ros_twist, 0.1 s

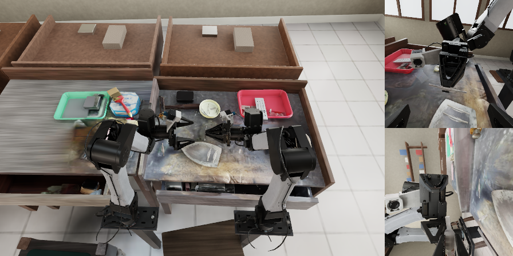R 314 -40 137, 8 99 -14, -4 -13 -99, 12. L 307 30 154, 9 -99 -6, -99 -9 10, 94. Camera -194 4 917, 56 2 -83, 4 -100 0

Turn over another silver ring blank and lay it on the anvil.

right_twist: {linear: {x: -0.008, y: 0.028, z: 0.008}, angular: {x: 0.13, y: 0.13, z: 0.07}}
right_gripper: {position: 0.000}
left_twist: {linear: {x: 0.001, y: -0.020, z: -0.015}, angular: {x: -0.04, y: -0.01, z: -0.06}}
left_gripper: {position: 0.095}
